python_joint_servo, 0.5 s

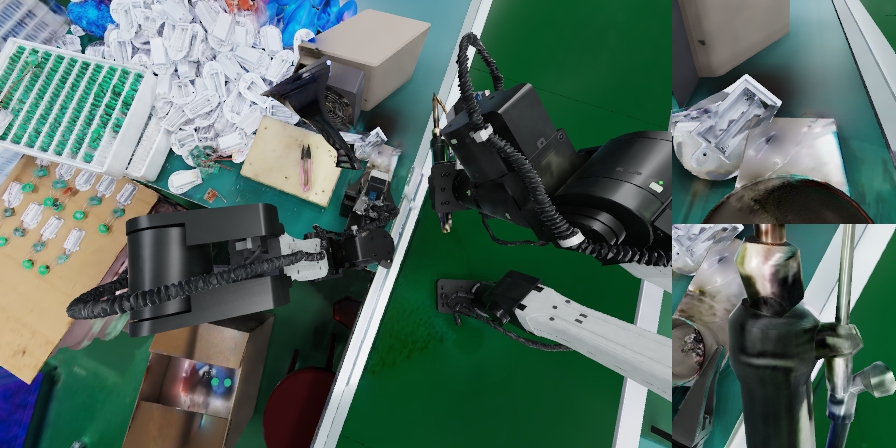R joints 45 65 57 -61 15 33, 202 -165 161, 43 7 -90, 17 -99 0, 32. L joints -77 124 45 54 -58 -22, 235 -67 38, 94 -27 -23, -28 -96 0, 56. Camera 51 0 552, 17 3 -99, 5 -100 -2
right.servo_j([0.793, 1.135, 0.991, -1.058, 0.257, 0.572])
right.gripper.move(0.032)
left.servo_j([-1.344, 2.169, 0.785, 0.945, -1.017, -0.376])
left.gripper.move(0.056)

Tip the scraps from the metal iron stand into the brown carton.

right.gripper.move(0.000)
left.servo_j([-1.344, 2.178, 0.788, 0.963, -1.061, -0.362])
left.gripper.move(0.015)
